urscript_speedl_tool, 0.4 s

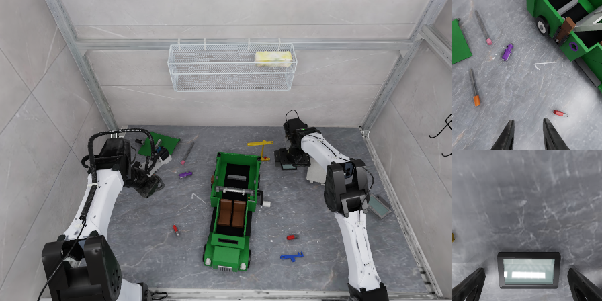R 258 885 646, -1 97 24, 100 0 3, 89. L -219 718 451, 35 85 39, 73 1 -68, 33. Camera 899, 0 78 63, 100 0 0

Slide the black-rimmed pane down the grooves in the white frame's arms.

speedl(in_tool([0.000, 0.001, 0.000, 0.01, 0.01, 0.01]), a=5) # right
rq_move(120) # right
speedl(in_tool([0.000, 0.000, 0.000, 0.00, 0.00, 0.00]), a=5) # left
rq_move(165) # left
